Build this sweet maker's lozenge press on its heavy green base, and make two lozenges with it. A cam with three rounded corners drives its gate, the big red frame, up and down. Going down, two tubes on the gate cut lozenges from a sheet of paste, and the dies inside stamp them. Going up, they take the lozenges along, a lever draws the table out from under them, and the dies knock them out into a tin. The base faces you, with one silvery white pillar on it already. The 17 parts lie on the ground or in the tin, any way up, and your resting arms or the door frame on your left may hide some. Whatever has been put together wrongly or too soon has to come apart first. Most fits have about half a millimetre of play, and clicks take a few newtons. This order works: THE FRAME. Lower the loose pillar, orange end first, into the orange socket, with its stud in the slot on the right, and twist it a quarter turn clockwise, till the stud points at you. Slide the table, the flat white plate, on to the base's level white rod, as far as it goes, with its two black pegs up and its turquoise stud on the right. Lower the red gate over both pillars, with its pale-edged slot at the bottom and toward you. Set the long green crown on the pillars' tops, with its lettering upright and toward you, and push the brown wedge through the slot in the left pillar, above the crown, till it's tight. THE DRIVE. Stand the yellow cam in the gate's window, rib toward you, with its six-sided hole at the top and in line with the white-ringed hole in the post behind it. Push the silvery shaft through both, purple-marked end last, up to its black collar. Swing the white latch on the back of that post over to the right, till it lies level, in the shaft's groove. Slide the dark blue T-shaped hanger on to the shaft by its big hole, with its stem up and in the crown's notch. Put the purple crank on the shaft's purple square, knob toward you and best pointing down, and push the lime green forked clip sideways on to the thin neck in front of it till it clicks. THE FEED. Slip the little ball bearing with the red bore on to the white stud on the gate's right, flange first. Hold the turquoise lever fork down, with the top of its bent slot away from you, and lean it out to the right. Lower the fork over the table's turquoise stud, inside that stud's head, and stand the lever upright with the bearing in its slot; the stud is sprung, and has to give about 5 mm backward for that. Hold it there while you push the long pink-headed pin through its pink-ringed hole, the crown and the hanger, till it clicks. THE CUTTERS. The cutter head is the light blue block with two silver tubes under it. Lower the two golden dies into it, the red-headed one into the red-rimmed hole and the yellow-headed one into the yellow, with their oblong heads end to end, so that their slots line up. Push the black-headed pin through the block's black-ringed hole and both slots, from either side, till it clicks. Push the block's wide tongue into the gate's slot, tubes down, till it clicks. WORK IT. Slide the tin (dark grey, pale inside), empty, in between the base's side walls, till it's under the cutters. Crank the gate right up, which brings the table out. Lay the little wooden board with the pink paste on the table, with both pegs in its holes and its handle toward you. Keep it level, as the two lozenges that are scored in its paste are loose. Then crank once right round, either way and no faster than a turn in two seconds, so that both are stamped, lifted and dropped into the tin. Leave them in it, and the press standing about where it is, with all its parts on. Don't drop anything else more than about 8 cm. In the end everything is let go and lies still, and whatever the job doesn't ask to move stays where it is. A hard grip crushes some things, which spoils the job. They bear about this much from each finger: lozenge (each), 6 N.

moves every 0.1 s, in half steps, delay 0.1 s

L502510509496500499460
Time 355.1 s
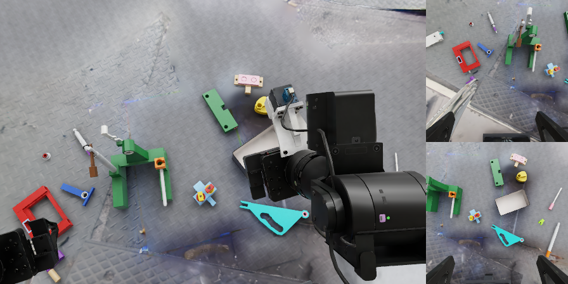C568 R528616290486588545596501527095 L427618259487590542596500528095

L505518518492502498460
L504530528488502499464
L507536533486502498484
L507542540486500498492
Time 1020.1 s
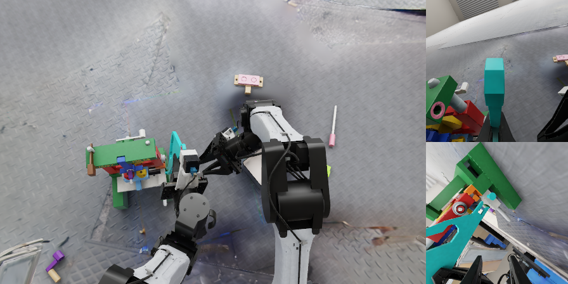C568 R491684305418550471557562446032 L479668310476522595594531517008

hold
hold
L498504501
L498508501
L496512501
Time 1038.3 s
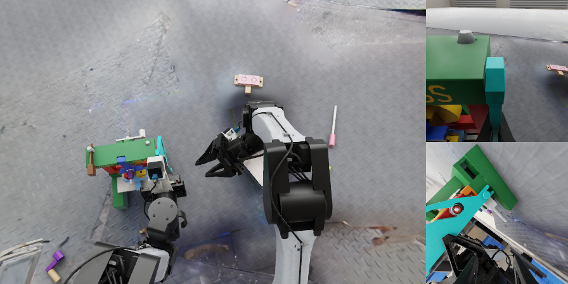C568 R494685304420553473559561447042 L468676310485522596599500515008

R582470519539504474500 L500494500
R564480510531500478500 L500494500
R571484514534502474500 L500494500
R578488518537502471500 L500494500
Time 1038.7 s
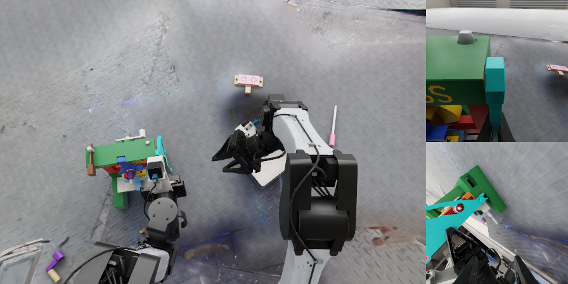C568 R505681307425564483564562454042 L468676310485522596599501515008

R564490510530500475500 L500496500
R574488519535502473500 L500496500
R581492523538504469500
R566494517530502475500
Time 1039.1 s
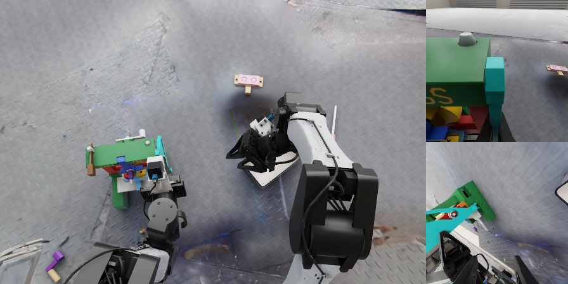C568 R515681308433574494570560460042 L468676310485522596599500515008

R576494524533504472500
R582498527535504471500
R573500521533504472500
R583504524533506472500
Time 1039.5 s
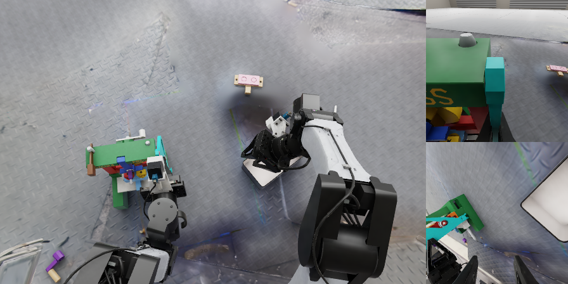C568 R525682310442581505575556465042 L468676310485522596599500515008

R586510527534506470500
R582512527531506471500
R587514529532506469500
R588514533534504468500
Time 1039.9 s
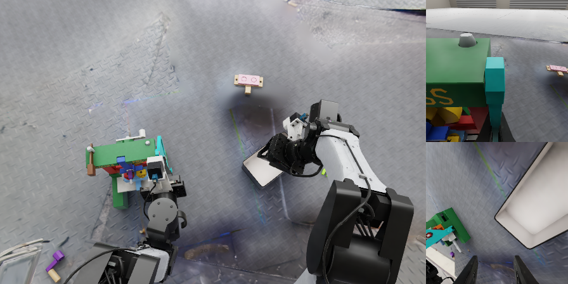C568 R536686312451586515579551467042 L468676310485522596599500515008

R582510532532504469500
R590508536534504468500
R594504543539502465500
R586500541537502467500
